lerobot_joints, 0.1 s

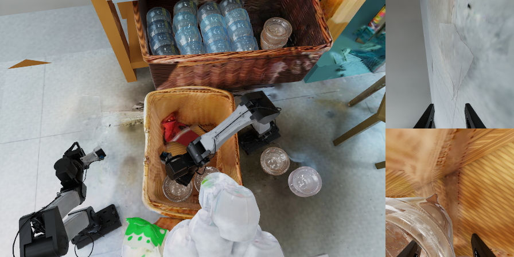R joints 92 106 74 -42 2 59, -11 1 77, 2 29 -96, 54 -81 -23, 61. L joints -12 70 6 41 0 90, 308 335 89, 90 -19 -40, -39 8 -92, 39. Camera -210 61 1079, 33 -18 -92, -48 -88 0
{"right_j1.pos": 92.3, "right_j2.pos": 105.8, "right_j3.pos": 73.9, "right_j4.pos": -41.6, "right_j5.pos": 2.1, "right_j6.pos": 59.2, "right_grip.pos": 64, "left_j1.pos": -11.9, "left_j2.pos": 70.3, "left_j3.pos": 6.2, "left_j4.pos": 40.6, "left_j5.pos": 0.1, "left_j6.pos": 89.8, "left_grip.pos": 42}

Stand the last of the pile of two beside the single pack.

{"right_j1.pos": 92.9, "right_j2.pos": 105.1, "right_j3.pos": 73.4, "right_j4.pos": -41.4, "right_j5.pos": 1.8, "right_j6.pos": 59.0, "right_grip.pos": 64, "left_j1.pos": -11.9, "left_j2.pos": 70.3, "left_j3.pos": 6.2, "left_j4.pos": 40.6, "left_j5.pos": 0.1, "left_j6.pos": 89.8, "left_grip.pos": 42}
